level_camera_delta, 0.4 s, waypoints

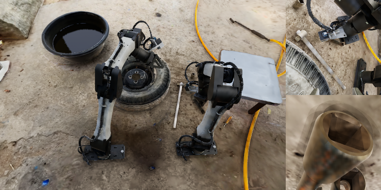R 342 859 448, 21 94 -28, 67 7 74, 29. L 84 673 565, 83 52 -22, 29 -73 -62, 36. Camera 879, -1 86 50, 100 1 0

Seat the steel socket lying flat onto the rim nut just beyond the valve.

R501501508504501500499 L500500500500500500501
